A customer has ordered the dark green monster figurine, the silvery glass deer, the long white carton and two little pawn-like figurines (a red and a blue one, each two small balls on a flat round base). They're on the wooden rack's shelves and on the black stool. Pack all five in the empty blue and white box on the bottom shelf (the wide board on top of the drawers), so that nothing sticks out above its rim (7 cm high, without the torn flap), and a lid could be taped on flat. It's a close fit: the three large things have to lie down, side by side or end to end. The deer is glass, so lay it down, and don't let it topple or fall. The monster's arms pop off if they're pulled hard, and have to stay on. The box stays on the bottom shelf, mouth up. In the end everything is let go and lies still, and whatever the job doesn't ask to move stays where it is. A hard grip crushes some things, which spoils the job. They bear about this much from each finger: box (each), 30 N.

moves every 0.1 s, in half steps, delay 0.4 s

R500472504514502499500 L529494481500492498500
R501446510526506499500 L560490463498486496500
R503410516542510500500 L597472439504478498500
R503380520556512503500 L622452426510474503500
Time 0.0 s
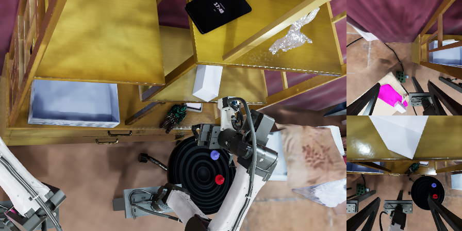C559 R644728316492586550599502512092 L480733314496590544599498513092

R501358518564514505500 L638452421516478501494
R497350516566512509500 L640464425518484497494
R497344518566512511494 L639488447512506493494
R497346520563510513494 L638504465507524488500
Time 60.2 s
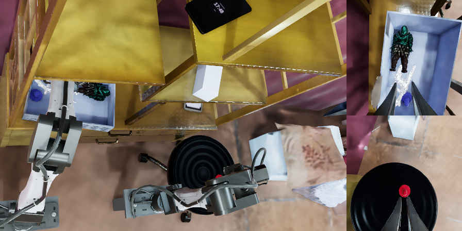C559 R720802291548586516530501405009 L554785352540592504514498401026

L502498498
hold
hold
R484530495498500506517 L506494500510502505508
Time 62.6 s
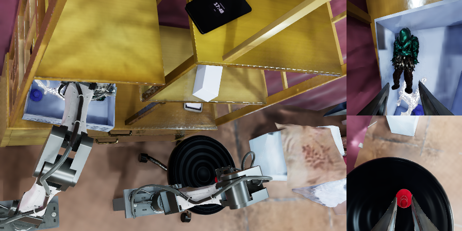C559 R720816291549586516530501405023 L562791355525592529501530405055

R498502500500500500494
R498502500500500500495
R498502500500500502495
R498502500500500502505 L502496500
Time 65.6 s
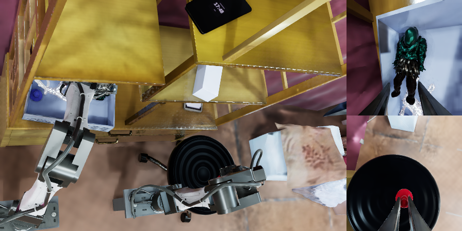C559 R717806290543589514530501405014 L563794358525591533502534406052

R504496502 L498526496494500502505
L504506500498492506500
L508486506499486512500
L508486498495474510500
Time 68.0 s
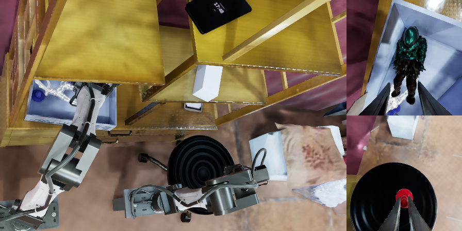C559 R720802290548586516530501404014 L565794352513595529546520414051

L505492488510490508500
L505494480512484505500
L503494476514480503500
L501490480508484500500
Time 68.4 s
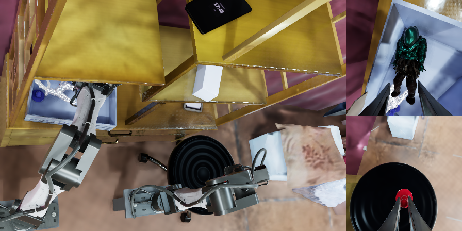C559 R720802290548586516530501404014 L566794352511595529546521414051

L499488488504490500500
L496486494
L496486496
L496486496
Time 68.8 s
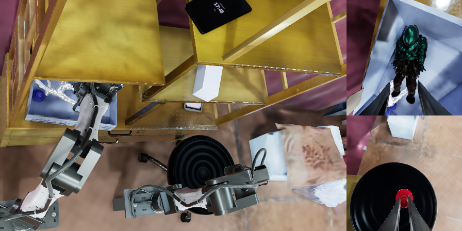C559 R720802290548586516530501404014 L567795350506593535552527419051

L496486496
L498486498
L498486500
L500486502
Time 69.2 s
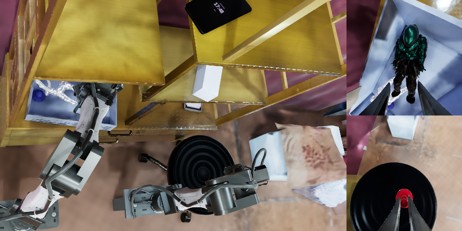C559 R720802290548586516530501404014 L567796349506593535553527420051

L500486504
L500488506
L500492506
L500494504
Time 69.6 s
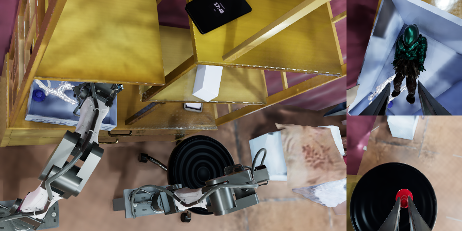C559 R720802290548586516530501404014 L566795348505594535553527420051

L500496504
L502496504
L502496504
L502496504
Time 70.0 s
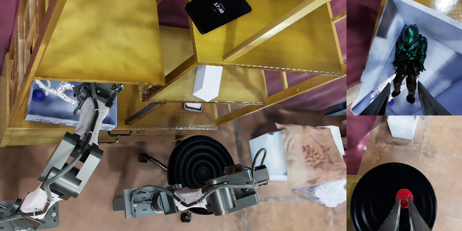C559 R720802290548586516530501404014 L566794348505593536553528420051

L502496504
L502496504
L502496504
L502496504
L502496504
L502496504
L502496504
L502496504
L500502506504502498500
L500506508504504498500
L498512506506504494500
L496520498504504492500
L497526490503504490500
L493530486501504488500
L493528486499504490500
L493524484494504492500
L493520484494502496500
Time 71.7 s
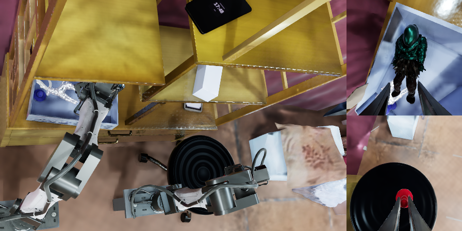C559 R720802290548586516530501404014 L567794351508590542553532422051

L495520484494502496500
L495520484494502496500
L495520484494502496500
L495516486494502498500
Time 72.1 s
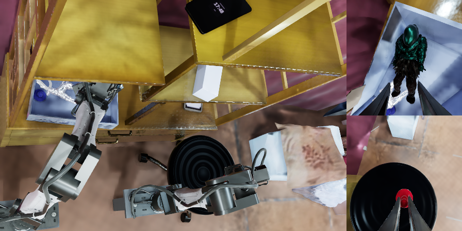C559 R720802290548586516530501404014 L567795351511589544553532422051

L495514490
L494514492
L494514494
L494514494
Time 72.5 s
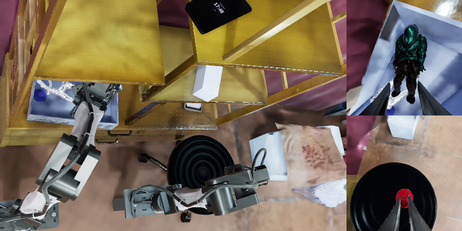C559 R720802290548586516530501404014 L567796350513589543553530421051

L494514494
L494512494
L496512494
L496512494
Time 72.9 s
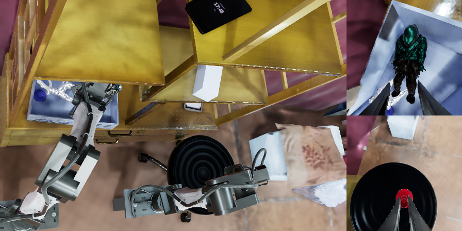C559 R720802290548586516530501404014 L567796350514589543553530421051

L496512494
L496512494
L496512496
L498508498498500500500
L500504500
L500504500500500500514
L500504500500500500512
L502498504502500500506
L507488512
L509488514
L509488514
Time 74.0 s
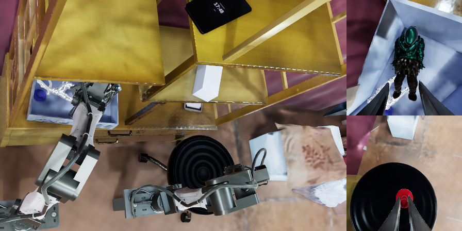C559 R720802290548586516530501404014 L566798348514590541553528420063

L507488514
L507488512
R471498513500502508500 L506480508
R441496525497506516500 L504474502
R402490539495510524500 L506444506506500498500
R382484544493514526500 L507414512508500496500
R370478541489516523500 L507386512512502495500
R368474537487516519500 L504370506514502495500
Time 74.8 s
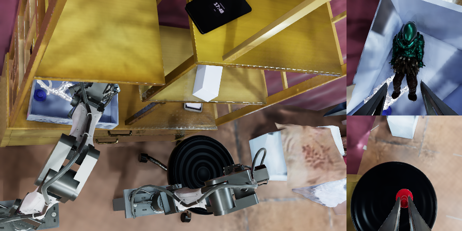C559 R716801292544588515530501404014 L566797349514590541553529420063

R368468529487512511500 L476394461506514498500
R369464525488510507500 L450424421498524502500
R367460515488504503500 L430434388496536502506
R367460511490500501500 L425444370496542502506
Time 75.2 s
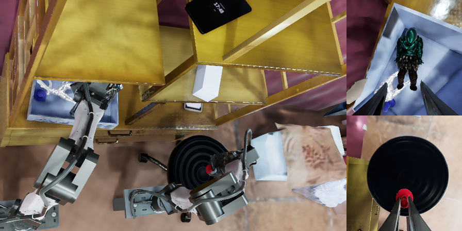C559 R692798300528596507531498405014 L566787348513591540553528420063

R368458501494494500500 L429444366500546498507
R366458495496490498500 L433446366504546498500
R365460485496482496500 L435454364506542496506
R365464481494478494500 L437460365510540497500
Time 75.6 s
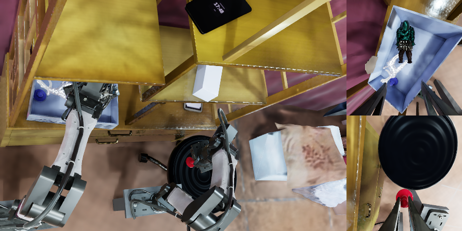C559 R667791304523597501539492408014 L555776333515593535544525414068

R365468479495474488500 L426470376505524488506
R365470481495470484500 L419476392499512482500
R367476485501468476500 L428496416492498468500
R368480489510466470500 L441504435492492460500
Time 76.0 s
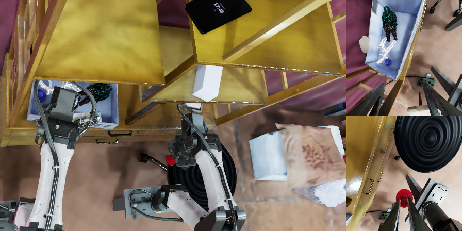C559 R642784302523597501558487419014 L540766311520592532531525408075

R369486509522472471500 L458502454500488456500
R370490529531478472500 L468498462508484456500
R384496568537498478500 L481494475516486465500
R399500599541514484500 L489494481518488471500
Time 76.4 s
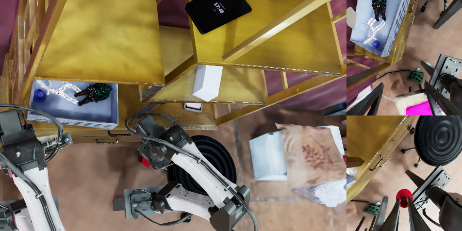C559 R616778299530595507577480440014 L523766293530592524545509411079

R428502620542532492500 L502496492515496481500
R447502629542540500500 L510498499513502489500
R473502631534540502500 L516498501508504492500
R489502630524536499500 L518498501506502492500
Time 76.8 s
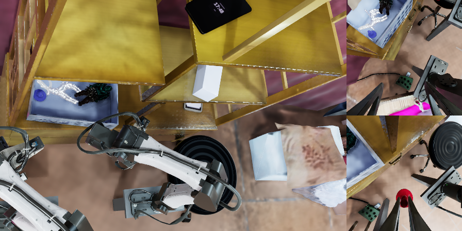C559 R593777308536590523580482443014 L517766286544585529559498419079

R498506616514526495500 L518498499505500490500
R501510604506518492500 L518498499505498490500
R507514564503510490500 L514500501502498494500
R513516529499502488500 L508500500
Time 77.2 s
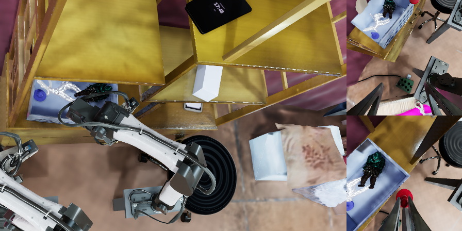C559 R583776328537587532567498426014 L516766286545583532558500418079

R516516507497498486500 L506498500
R514514505495498486500 L504498498
R514514505495498488500
R514516503497498488500
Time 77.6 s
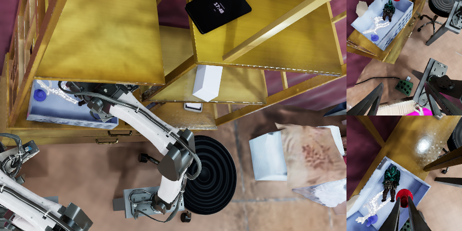C559 R581775341538587533560504420014 L517766286548581533558499419079

R512516503497498490500
R512512501496498492500
R510508499496500494500
R508506498
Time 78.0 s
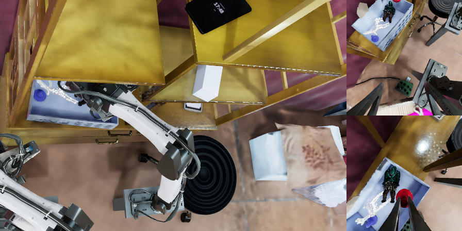C559 R582776341539586532560502420014 L518766286548581534558499419079

R504504498
hold
hold
hold
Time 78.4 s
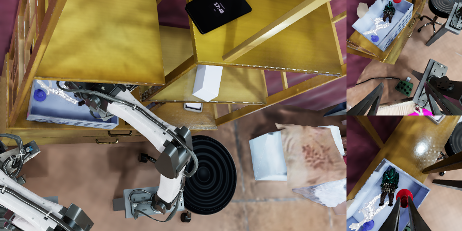C559 R583777341542585532561499421014 L518766286548581534558499419079

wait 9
R508528496498500498500
R516554493496500496500
R516562497
R512554503
R508548506
R508544506
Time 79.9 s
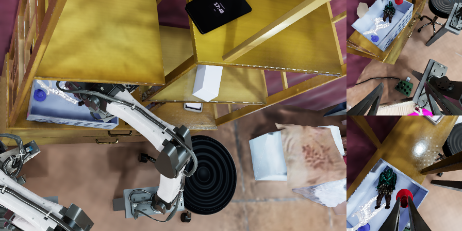C559 R585780340544585530561496421014 L518766286548581534558499419079

R506538508
R505534510
R505530512
R505530512
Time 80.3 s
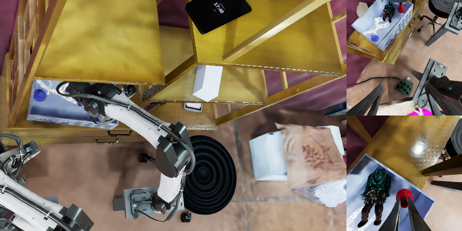C559 R588791340545585529560495420014 L518766286548581533558499419079

R505526514
R503522514
R499514518
R497510522504498502500
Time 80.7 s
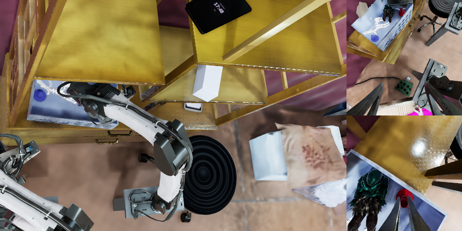C559 R589796341545585528560495420014 L518766286548581533558499419079

R493512524506500504500
R491512526506500504500
R491512526506500504500
R493512520
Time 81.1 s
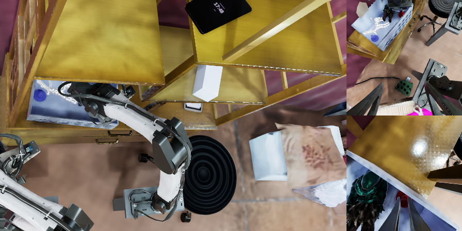C559 R590798342545585528561494421014 L518766286548581533558499419079

R493512516
R493512516
R493512516
R493512514
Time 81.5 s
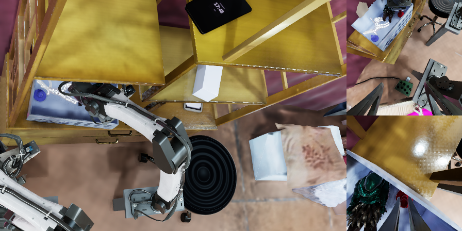C559 R590799343544585530561496421014 L518766286548581533558499419079

R493512514
R493512514
R493500512
R495490512504502504500
R489480519508502508500
R482470529509502510500
R482476533510502508500
R480486537508500508500
R480494529506498506500
R483498523506498506500
R487500513504498504514
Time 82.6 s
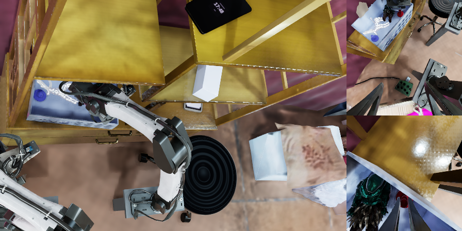C559 R590798345543585530560498420014 L518766286548581533558499419079

R496504506502498502510
R496502504502498500505
R496502504
R487480511504500504500
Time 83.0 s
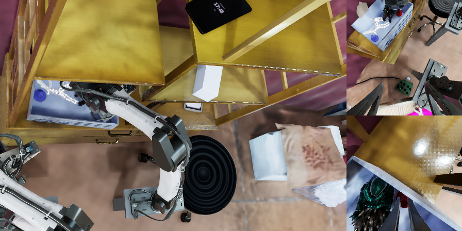C559 R590799347544585530560497420018 L518766286548581533558499419079

R481458517508500508500
R477440517509500510500
R475426517509500510500
R476410499511500511500
R473394487513500513500
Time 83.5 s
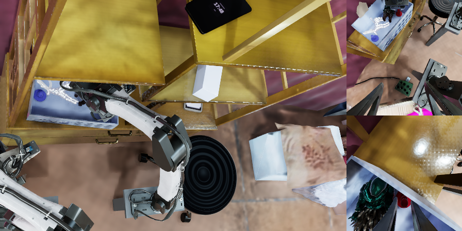C559 R590798346544585530560496420024 L518766286548581533558499419079

R478388461513496513508
R481386441511494511508
R482404415515478511513
R487426397516466509509
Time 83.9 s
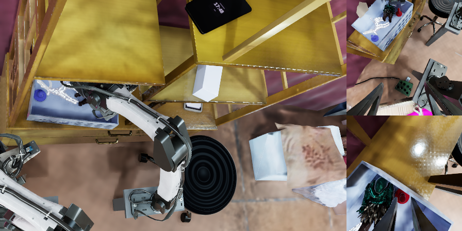C559 R591792345547584527560492420024 L518766286548581533558499419079

R498458380508454502512
R506478376502448496508
R528456391506446504513
R545420408511446519510
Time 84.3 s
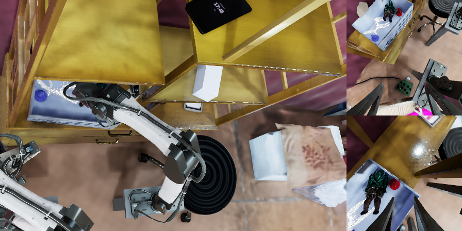C559 R591778331544584533568493427039 L518766286548581533558499419079

R552374453522450533514
R555356487528452537509
R557346517535456528512
R560342533541460518508
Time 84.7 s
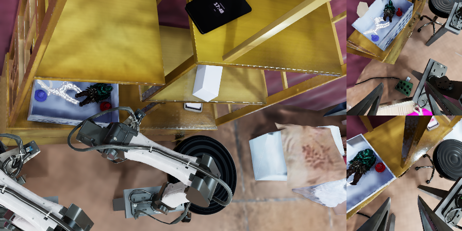C559 R597774311534583543585492448055 L518766286548581533558499419079

R566340543546466506511
R572336544550470497508
R578340544555478485505
R584344542555484473500
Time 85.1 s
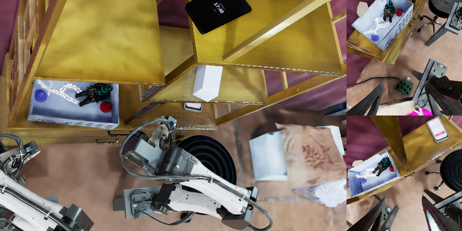C559 R607751311506579561592519466071 L518766286548581533558499419079

R590348541552494461500
R594352537548502452500
R582376536539506450500
R572404536529508449500
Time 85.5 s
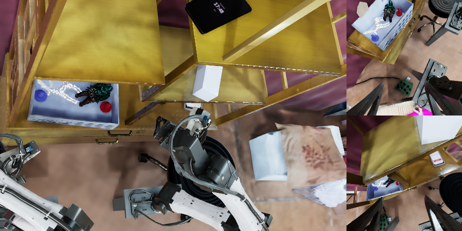C559 R619728319501561580594525479079 L518766286548581533558499419079

R550454547514502463500
R533494558505498474500
R508512540499490484500
R487514519494484492500
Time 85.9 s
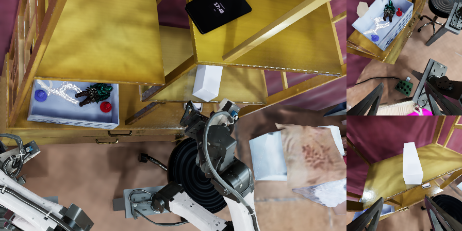C559 R633710328518540590597510476079 L518766286548581533558499419079

R482494503500484498500
R484484497506488502500
R488482495508490504500
R490482495508490504500
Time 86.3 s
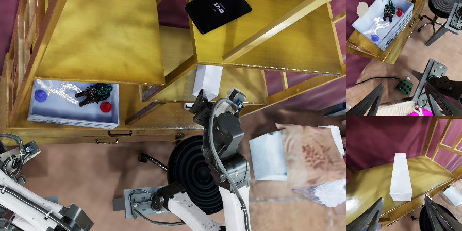C559 R639712336526538589596498472079 L518766286548581533558499419079

R492486496506492504500
R494492496504496502500
R496496500
hold
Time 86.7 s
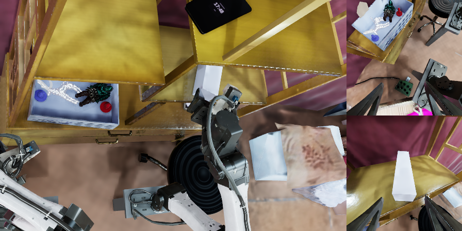C559 R637711336523537590597498476079 L518766286548581533558499419079

hold
hold
hold
R505510518
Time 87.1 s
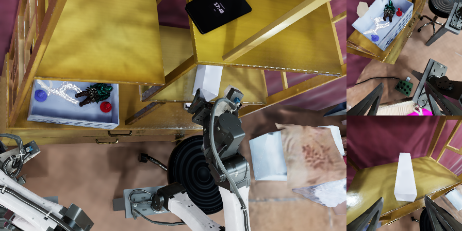C559 R637710335521536591597499477079 L518766286548581533558499419079

R510520539
R513532553
R513538555494498498500
R509540553492496498500
R506536546492494498500
R506532542494494498500
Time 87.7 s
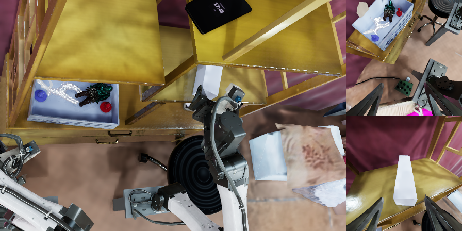C559 R639710339523532592597502475079 L518766286548581533558499419079

R506526540
R508530540496496500495
R508532540494498500495
R505524526
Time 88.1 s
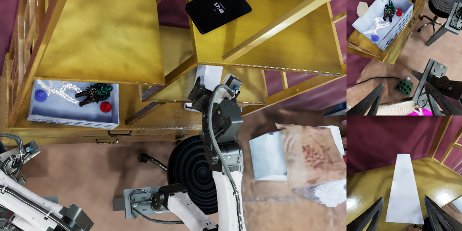C559 R641715348523534591597500476079 L518766286548581533558499419079

R501516514
R504508506498500500495
R504506504498500500495
R504508504498500498492
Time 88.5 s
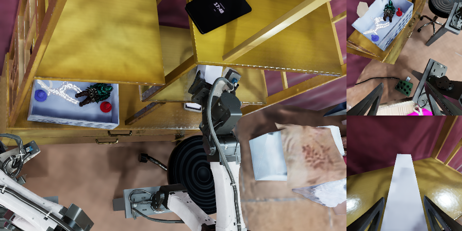C559 R642719354522536591597500477075 L518766286548581533558499419079

R504508504498500498492
R502506504498500500492
R502504502498500500492
R500502502500500500492
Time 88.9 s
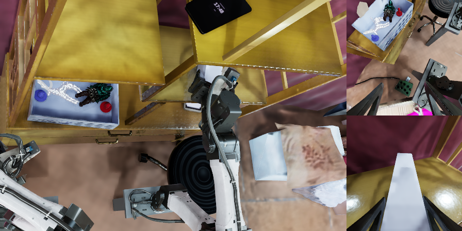C559 R642719354521536591597500477068 L518766286548581533558499419079

R500498500500500500492
R500498500500500500492
R500498500500500500492
R502498500500500500492
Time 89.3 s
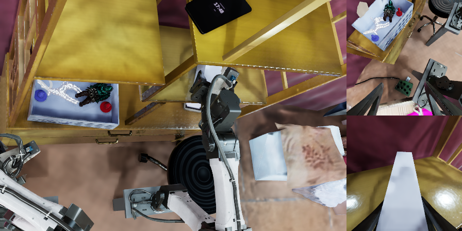C559 R642720355521536591597500477056 L518766286548581533558499419079

R502498500500500500495
R502498500500502500495
R500500498500500500506
R500498500
